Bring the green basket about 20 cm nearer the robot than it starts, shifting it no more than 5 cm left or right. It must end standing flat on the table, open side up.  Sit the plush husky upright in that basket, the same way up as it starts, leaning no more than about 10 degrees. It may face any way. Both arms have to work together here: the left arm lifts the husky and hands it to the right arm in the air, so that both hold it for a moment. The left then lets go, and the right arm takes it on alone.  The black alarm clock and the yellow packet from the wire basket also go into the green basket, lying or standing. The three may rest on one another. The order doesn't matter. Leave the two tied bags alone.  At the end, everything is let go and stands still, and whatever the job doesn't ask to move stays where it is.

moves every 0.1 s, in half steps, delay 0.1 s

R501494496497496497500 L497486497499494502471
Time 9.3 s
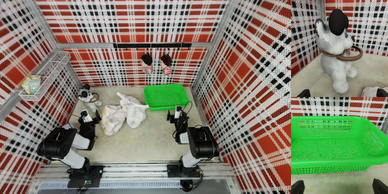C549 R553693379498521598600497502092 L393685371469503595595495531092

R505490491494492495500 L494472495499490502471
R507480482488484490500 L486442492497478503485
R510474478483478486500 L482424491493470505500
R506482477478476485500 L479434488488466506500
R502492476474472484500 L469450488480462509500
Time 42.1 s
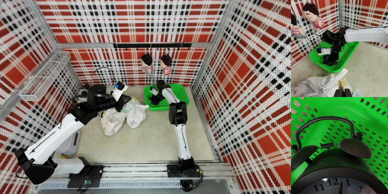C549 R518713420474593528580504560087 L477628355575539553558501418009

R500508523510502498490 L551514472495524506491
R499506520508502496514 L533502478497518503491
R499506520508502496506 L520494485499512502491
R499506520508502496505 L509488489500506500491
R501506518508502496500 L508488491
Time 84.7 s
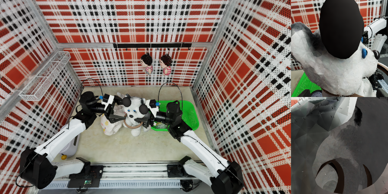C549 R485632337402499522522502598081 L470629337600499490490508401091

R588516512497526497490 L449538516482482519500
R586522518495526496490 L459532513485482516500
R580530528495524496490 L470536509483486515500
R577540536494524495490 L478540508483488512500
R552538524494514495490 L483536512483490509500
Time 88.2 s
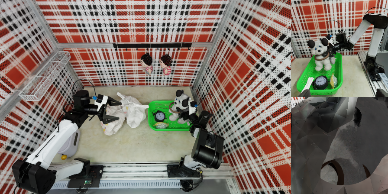C549 R562676378453509588588506546080 L461631338600508500500504400091

R506542492513498493490 L497520507490496502500
R504552488508498496490 L497520507490496502500
R498538486509496495490 L497520507490496502500
R498524486511496493490 L497520507492496504500
R498512486509498495490 L497520507492498504500
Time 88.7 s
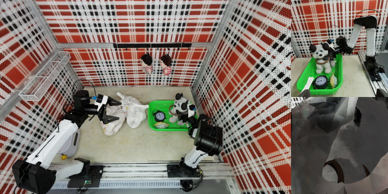C549 R563685379453508588588504547080 L461631338600508500500503400091

R497504485508498496490 L497520507492498504500
R498500486505498497490 L498518509492498504500
R498502486 L499516507493498502500
R498506486501498498514 L499516507493498502500
R498506486501498498512 L498514509493498502500
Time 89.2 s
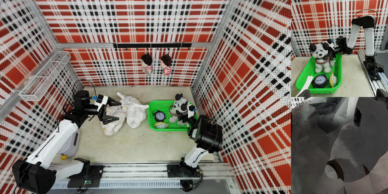C549 R563685379453506588588502547081 L461632338600508500500502400091

R498506486501498498511 L498516509493498502500
R498510486 L499514507493498502500
R497510485 L498516509493498502500
R497508488 L498514509493498502500
R505508478 L498514509493498502500
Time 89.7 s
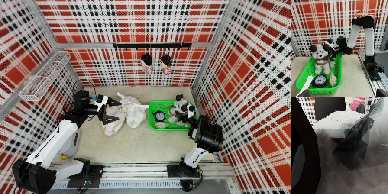C549 R563685379453505588588501547091 L461632338600508500500502400091

R511508468 L499516507493498502500
R519506451 L499516507493498502500
R523504439 L499516507493498502500
R522498431 L498516509493498502500
R517500431 L498516509493498502500
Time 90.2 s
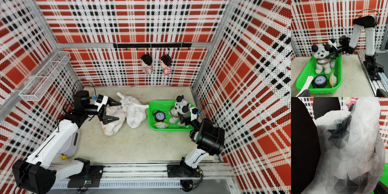C549 R569684372455504589589499545091 L461632338600508500500502400091

R504508447495492503500 L499514507493498502500
R498510455492492507500 L499514507493498502500
R497510459491492508500 L499514507493498502500
R498506460491494508500 L499514507493498502500
R499506463491496508500 L499514507493498502500
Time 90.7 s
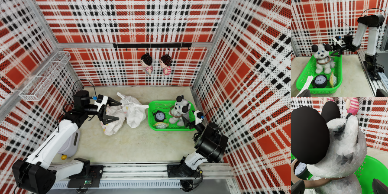C549 R572681365454502589589496546091 L461632338600508500500502400091

R494512469488496508500 L499514507493498502500
R494516472488496508500 L498512506
R493516474490496510500 L499508504
R497516475490498510500 L500506500
R497514475490498510500 L500504500
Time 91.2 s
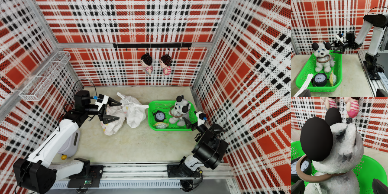C549 R574679361453503588588496547091 L461633339600509501501500400091

R496512476490498510500
R492514481490496510500
R491518485490496510500
R492518488492498509500
R495514491494498508500
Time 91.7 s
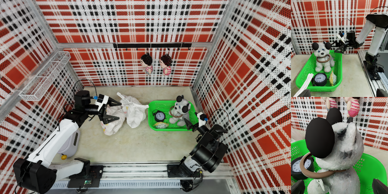C549 R574679360453504588588497547091 L461633339600509501501499400091

R495514491494500508500
R495516491494500508500
R495516491494500508500
R495516491492500509500
R495518491492500509500
